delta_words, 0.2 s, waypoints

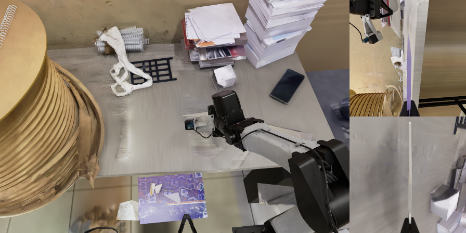R 124 732 416, -14 75 65, -11 -66 74, 1. L 24 772 87, -1 10 100, 2 99 -10, 3. Camera 803, -1 87 49, 100 1 0

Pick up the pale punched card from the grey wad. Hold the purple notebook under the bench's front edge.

R right 15 down 14 away 31 tipaway 7 ccw 2 tipleft 1 close 1 L left 3 up 14 away 22 ccw 1 close 3
